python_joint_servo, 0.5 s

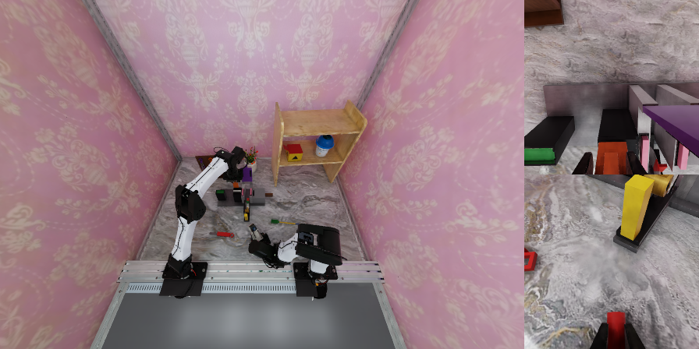R joints 78 96 22 30 35 28, 162 -11 20, 67 45 -59, 56 -83 1, 13. L joints -28 130 130 -79 -7 -28, 432 101 148, 21 2 -98, 1 -100 -2, 27. Camera -111 -54 898, 62 0 -79, 0 -100 0
right.servo_j([1.353, 1.678, 0.378, 0.531, 0.609, 0.490])
right.gripper.move(0.013)
left.servo_j([-0.484, 2.266, 2.261, -1.383, -0.127, -0.490])
left.gripper.move(0.027)

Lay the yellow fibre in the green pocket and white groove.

right.servo_j([1.572, 1.485, 0.446, 0.154, 0.773, 0.713])
right.gripper.move(0.009)
left.servo_j([-0.559, 1.963, 1.959, -1.125, -0.093, -0.316])
left.gripper.move(0.028)
